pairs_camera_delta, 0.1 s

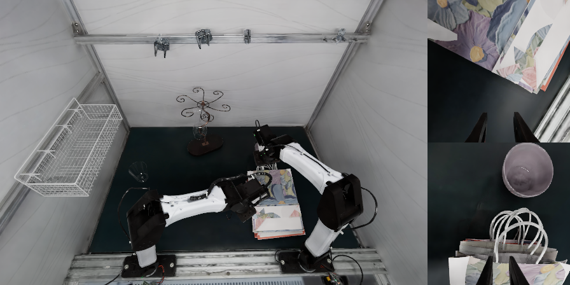R 230 83 888, 7 28 96, 98 -20 -2, 18. L 130 271 778, 33 45 83, 50 66 -56, 31. Camera 890, 1 -65 -76

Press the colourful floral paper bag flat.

R: position x=-1 y=-28 z=-40 rotation rx=+2.0 ry=-0.7 rz=+0.8 grip=+11 | L: position x=-35 y=-11 z=-25 rotation rx=+0.8 ry=+3.5 rz=-1.0 grip=+7
